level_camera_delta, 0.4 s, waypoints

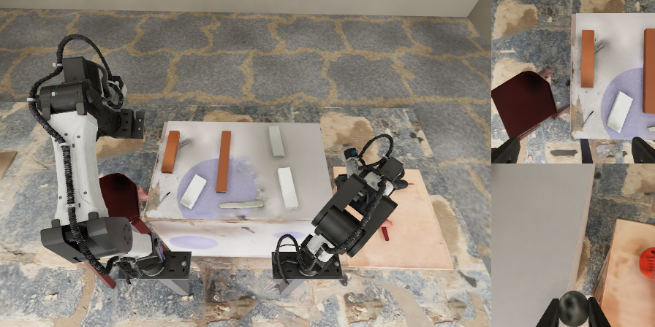R 337 795 451, -17 77 61, 98 5 20, 25. L -309 549 460, -1 88 47, 100 1 0, 94. Camera 1007, 1 84 55, 100 -2 0

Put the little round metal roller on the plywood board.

R606591435511504496475 L500500500
